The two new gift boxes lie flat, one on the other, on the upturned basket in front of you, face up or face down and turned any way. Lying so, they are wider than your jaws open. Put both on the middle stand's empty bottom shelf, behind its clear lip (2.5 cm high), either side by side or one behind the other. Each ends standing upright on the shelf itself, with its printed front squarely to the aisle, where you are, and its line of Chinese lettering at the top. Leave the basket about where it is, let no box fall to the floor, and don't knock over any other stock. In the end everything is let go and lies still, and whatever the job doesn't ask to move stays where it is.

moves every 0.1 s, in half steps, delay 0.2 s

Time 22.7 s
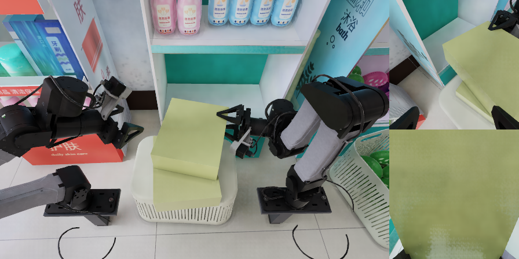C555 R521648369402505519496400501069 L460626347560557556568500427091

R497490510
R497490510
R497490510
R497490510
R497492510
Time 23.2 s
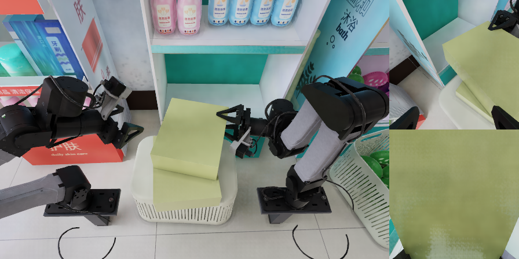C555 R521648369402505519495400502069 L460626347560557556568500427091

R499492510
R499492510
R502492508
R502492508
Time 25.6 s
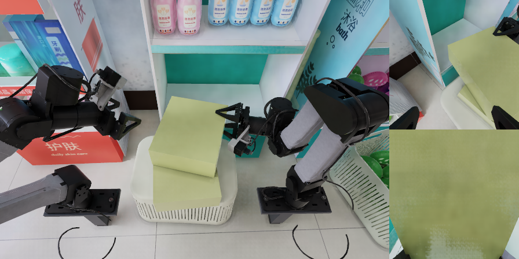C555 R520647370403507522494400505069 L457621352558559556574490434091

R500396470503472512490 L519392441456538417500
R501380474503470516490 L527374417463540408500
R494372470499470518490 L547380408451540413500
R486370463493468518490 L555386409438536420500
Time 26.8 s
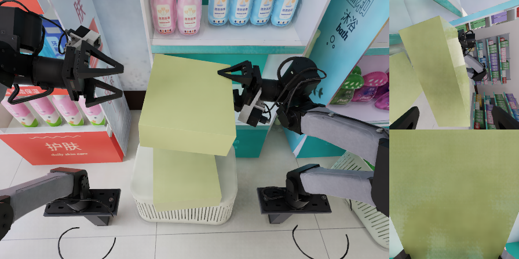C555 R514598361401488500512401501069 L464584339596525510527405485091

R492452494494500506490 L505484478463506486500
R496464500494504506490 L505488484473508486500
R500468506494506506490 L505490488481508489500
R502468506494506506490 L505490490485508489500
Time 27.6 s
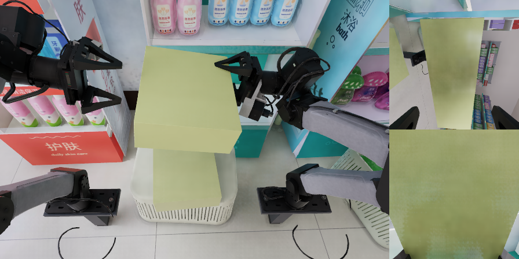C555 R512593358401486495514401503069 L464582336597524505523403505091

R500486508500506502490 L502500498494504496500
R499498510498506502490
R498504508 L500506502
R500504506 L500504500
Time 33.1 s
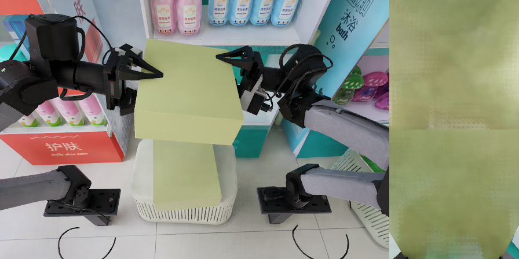C555 R513590361401484502516401506069 L484583334598521498521402507069

R497496486506494500490 L500488506506498496490
R497496486506492500490 L500488506506498496490
R497496486506492500490 L500490506506498496490
R497496486506492500490 L500490506506498496490
R497496484506492500490 L500490506506498496490
R497496484506492500490 L500490506506498496490
R497496486506492500490 L500490504506498496490
R497496484506492500490 L500490504506498498490
R497496484506492500490 L500490504
R497498484506492498490 L500490504
R497498484506492498490 L500490504
R497498484506492498490 L500490504
R497498484506492498490 L500490504
R497498484506492498514 L500492504
R497498484506492498510 L500492504
R497498484506492498509 L500492504
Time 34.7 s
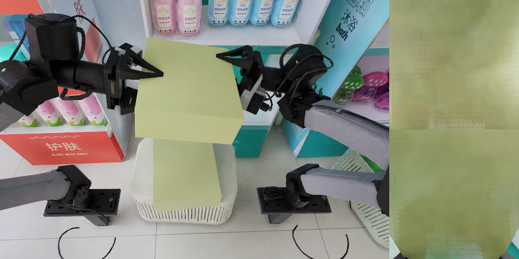C555 R513590362401484503516401506069 L484583335598520499520402506069

R497506482502488496500 L496492498
R499510486500490494500 L493494490
R499508488500492496500 L493498490
R499508490500492496513 L493498490
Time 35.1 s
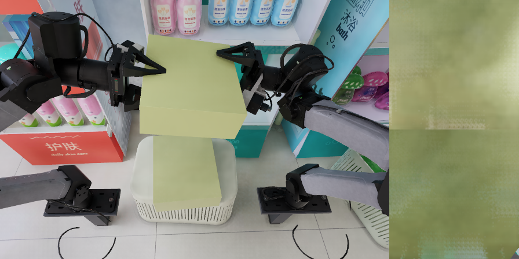C555 R513589361402482503518402503079 L485583337598520501520402505069

R498508492500494496513 L495498490
R498508498498496496507 L494496492
R500508502 L494492492
R500508504 L494492492
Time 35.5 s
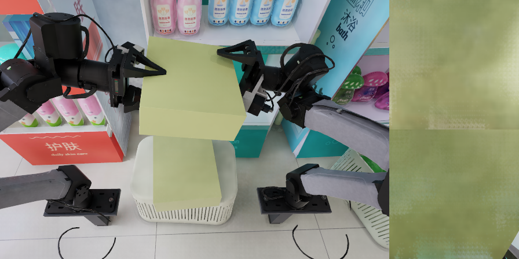C555 R513588359401483499517401502092 L485584337598521500521402506069

R500508506 L494492492
R522510507 L496490494
R544512508 L496490494
R568516510 L496496498500500498490
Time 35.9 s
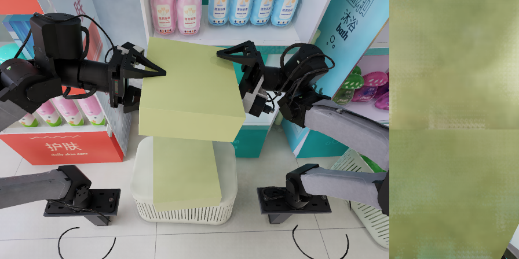C555 R512589358401484497516401502092 L485584337598521500521403506069

R582522511496506502500 L496504502496496502490
R566528494494504502500 L486516505492490508490
R546526472492500504500 L478522505487484513490
R519524445486494503500 L478502499493486510490
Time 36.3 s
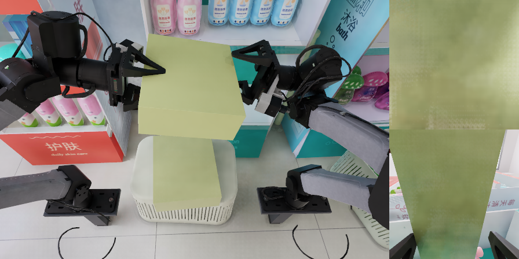C555 R522588358401485496515401498092 L485584337598522502522402505069

R504536436476492503500 L487456483508496496490
R495538444470494500500 L498414472521508483490
R491544477464498500500 L508392468528516473490
R494552508456504500500 L516384469532520468490
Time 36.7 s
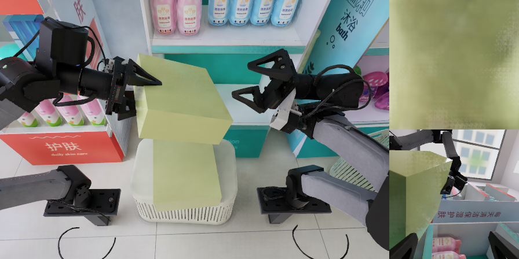C555 R526584341403482486520404483092 L479595341589543515539411525069

R493558526450510499500 L520390467530524468490
R493556526450512501500 L522398467530524470490
R492546528452512501500 L522400467528526469490
R492546538454514501500 L524404467528526469490
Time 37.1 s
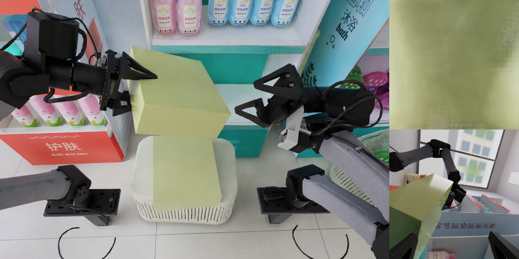C555 R527585332403482482522404483092 L478590341589541518537410523069

R489550557450514499500 L526408469528526471490
R489550559452516499500 L528414471528526471490
R491548556454516501500 L528416471526526471490
R493544548456516502500 L528420473526526471490
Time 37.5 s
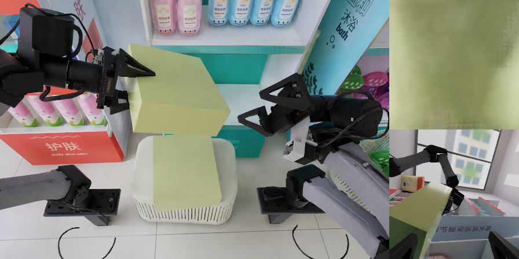C555 R528585328404480481524404483092 L478588340589541518537410522069

R491546548456516502500 L528420473526526471490
R491544552454516501500 L527418475526526471490
R489546559454516499500 L525420477526524471490
R486548569454516497500 L523428481526522471490
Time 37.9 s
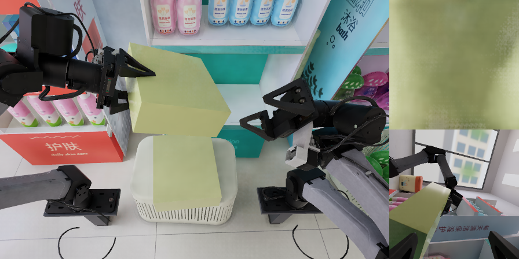C555 R529584324404477481526405482092 L478587340590541517537410521069

R484548571454514497500 L521438485523518475490
R484548571456514498500 L519446491521514477490
R484548569456514498500 L514454497519510481490
R484546567458514498500 L510462503515506485490
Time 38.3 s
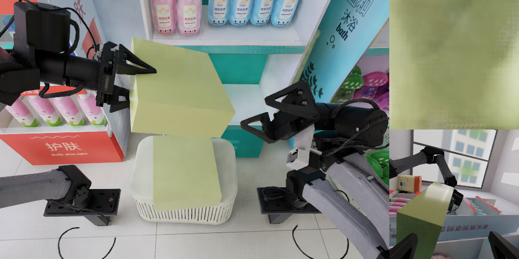C555 R530584324404476482527405483092 L480583337593535512533407515069

R487540561462512496500 L506470506513502489490
R489528547470510496500 L504478508511498491490
R494516534480506499500 L503480510508498492490
R497508518490504499500 L503482510508496492490
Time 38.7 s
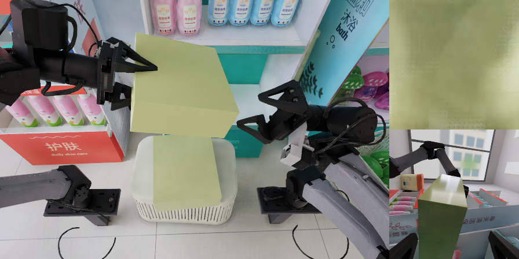C555 R528589330404475490525403496092 L481581336595531509530405511069

R500504506 L501482510508496492490
R502498496 L504482508508498492490
R502496494 L501484510508496494490
R502496494 L504484506508498494490
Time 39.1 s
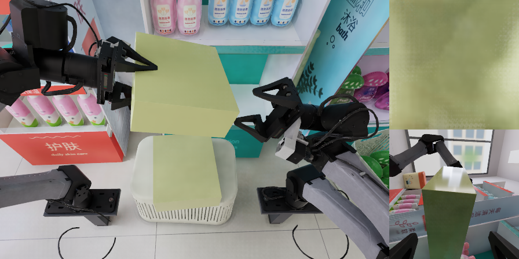C555 R528591333403475493525403500092 L481580336595531509530405511069

R502496494 L504484506508498494490
R502498494 L504484508508498494490
R500498494 L501484510508496494490
R500498494 L502484508508498494490
R500498494 L504484506508498494490
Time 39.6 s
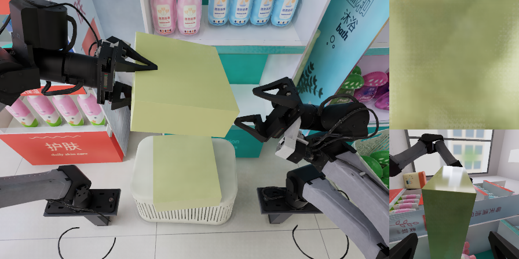C555 R528591333403475493525403501092 L481580336595531509530405511069

R500498494 L504484504508500492490
R500498494 L504484504506500492490
R500498494 L504484506506500492490
R500498494 L504484504506500492490
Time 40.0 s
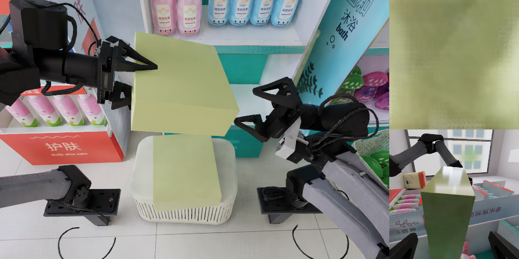C555 R528591333403475493525403501092 L481580336595531510530405511069

R500500494 L506486504506500494490
R500498496 L506486504506500494490
R494504508498496502500 L506486504506500494490
R487508519492494504500 L504486506506500494490
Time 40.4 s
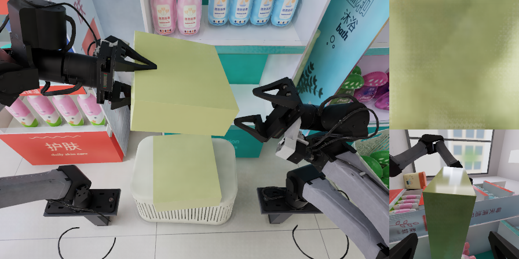C555 R528591333403475493525403501092 L481580336595531511529405510069

R482514527488492503500 L504486506506500494490
R482520531484490503500 L506486506506500494490
R477506517490494505500 L506486504506500494490
R470494504496496506500 L506486504506500494490
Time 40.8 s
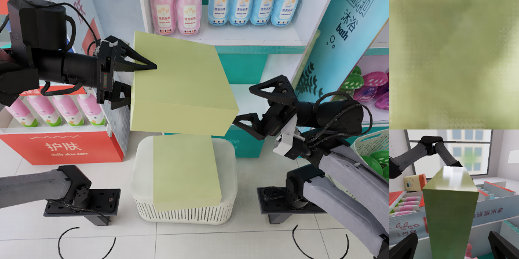C555 R526592336404475490525403504092 L481580336595531511529405510069

R462486496 L506486506506500494490
R457482510500508504500 L504486506506500494490
R453476519500514504500 L504486506506500494490
R449478523498516502500 L506486506506500494490
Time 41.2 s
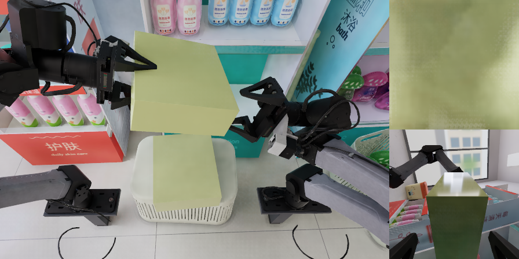C555 R520592333405473482526404509092 L481580336595531511529405510069

R444484527498518500500 L506486504506500494490
R442488531496518498500 L506486504506500494490
R456490530498518498500 L504486506506500494490
R462488528500516500500 L504486506506500494490
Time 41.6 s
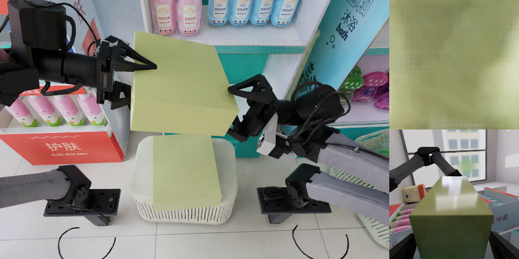C555 R514589332406472482527404510092 L481580336595531511529405510069

R469486522502514502500 L504484506506500494490
R469484516504512502500 L506486504506500494490
R473482515504510502500 L506486504506500494490
R481482513504510502500 L506484504506500494490
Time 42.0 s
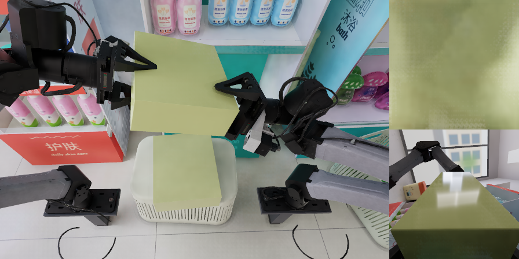C555 R508589333405473486526404511092 L481580336595531511529405511069

R481482513504510502500 L504484506508500494490
R481482511504508502500 L504484506508500494490
R477482511504508502500 L504486506508500494490
R477482511504508502500 L506486504508500494490
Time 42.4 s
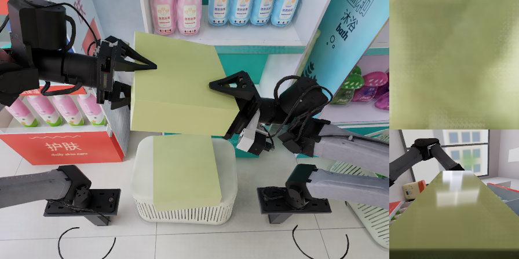C555 R506589334405473487526404511092 L481580336595531511529405511069

R483484509504508502472 L506484504508500494490
R489484509504508502472 L504484506508500494490
R493488510504506502485 L504484506508500492490
R494492508504504500493 L506482506508500492490
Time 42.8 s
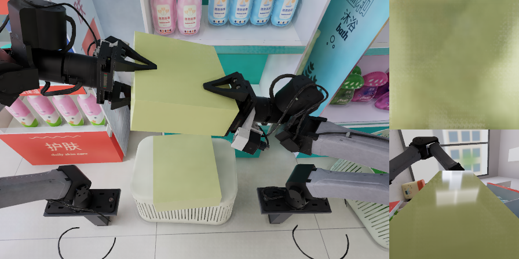C555 R504587334405472488527404511072 L481580336594531511530405511069

R494492508504504500494 L506484504508502492490
R494492508504504500495 L506482504508502492490
R494492508502504500495 L506482506508500492490
R494492508502504502460 L506484504508502492490
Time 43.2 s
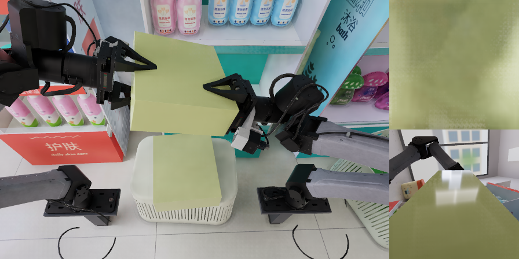C555 R504587334405472488527404510070 L481580336595531511530405511069

R494494508 L506486506506502494490
R496494508502504502460 L508486506506502494490
R496494508502504502460 L508486504506502494490
R496496508502504502460 L508486504506502494490
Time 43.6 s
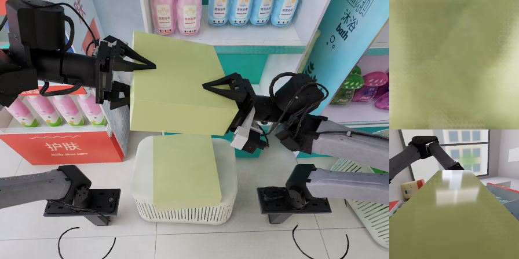C555 R504587334405473488526404510069 L480580336595530512529405511069

R496494508 L508486506506502494490
R496494508 L508486506506502494490
R496494506 L508486504506502494490
R498496506 L508486504506502494490
R498496506 L508486504504502494490
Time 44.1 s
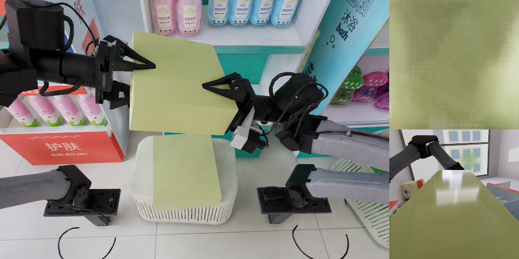C555 R504587334405473488526404510069 L480580336595530512529405510069

R498496506 L508486504504502494490
R498496506 L508488504504502494490
R498496506 L508486504504502494490
R498496506 L508486504504502494490
R498496506 L508486504504502494490
R498496506 L508488504504502494490
R498496506 L510486505504502494490
R498496506 L510486505504502494490
R498496506 L508486504504502494490
R498496506 L508486504504502494490
R498496504 L510488505504502494514
R498496504 L508488504504502494510
R498496504 L508488504504502494509
R498496502 L508496500
L506498498
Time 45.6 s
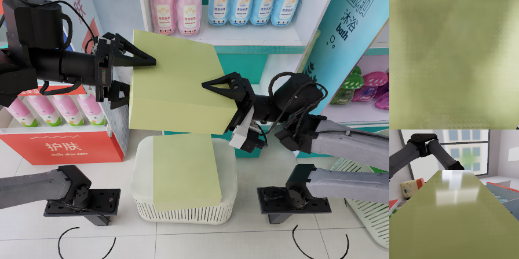C555 R503586335405472489527404509069 L480578337595528513527404508080

L506500498
L506500498498504500512
L506500498498504500512
L506504496498504500507
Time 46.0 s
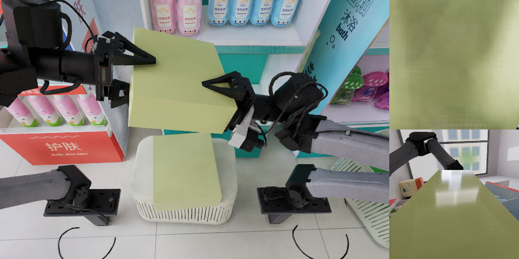C555 R503586335405472490527404509069 L480578337595528514527404507082

R502496498 L506504496
R502496498 L506506496
R502496498 L504506496
R502496498 L482500495
R502496498 L460494492
R507490488498494504490 L431486486
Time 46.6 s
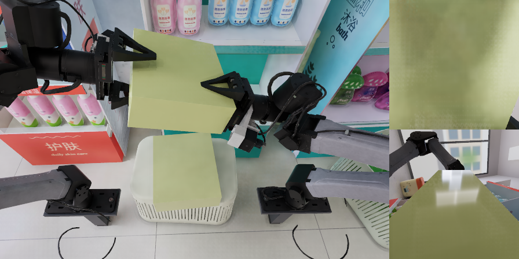C555 R503587335404472490527404509069 L481577337595527513526404506092

R511484481494488506490 L407480483
R522496473486478505490 L427500486507508512500
R534504464478468505490 L461532488515518519500
R542532464468460498490 L488588495528520536500
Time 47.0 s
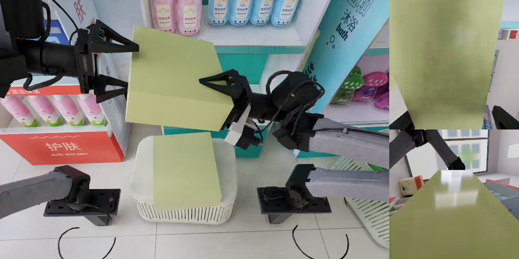C555 R502586337405471492529405510069 L471574340596524515524403505092

R556524471470464504490 L491650510523510553500
R567482482479474519490 L489686523522498567500
R573446480492480532490 L480700529528488578500
R571426480504482536490 L470698532538484582500
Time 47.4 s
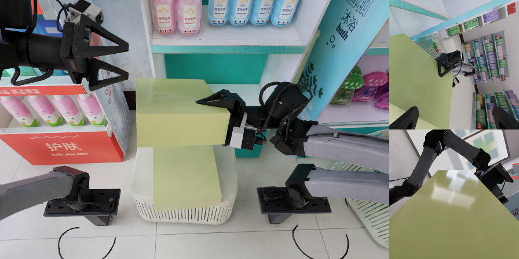C555 R503606337402487486506411546069 L470574340596524512527409468092

R569424478510482535490 L460694534546482583500
R563434483510484529490 L448688535552482583500
R559450487509486521490 L440688537553482585500
R552466497505490514490 L432682534554480583500
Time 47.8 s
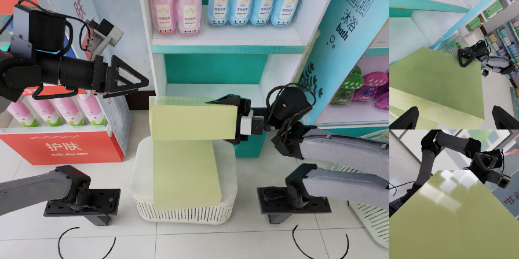C555 R509612342402486488502426567069 L473593343589541521545432442092

R550478509502492508490 L426674530554478579500
R543486524498498504490 L419656524546476571500
R540492538496504502490 L415640521541474562500
R529494552494508502490 L419624522529474556500
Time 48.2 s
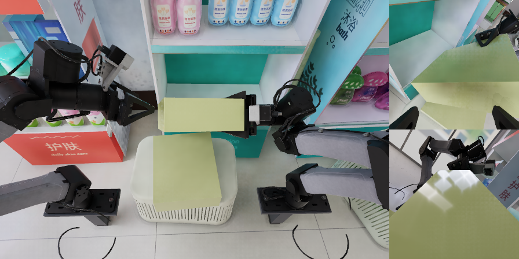C555 R516617349401489488497442582069 L471610345579547540556472422092

R520496565492510504490 L425618518519474553500
R506496576488514505490 L433604516505476548500
R497492584488514505490 L439604515493476546500
R493482586489520509490 L441602513486476543500
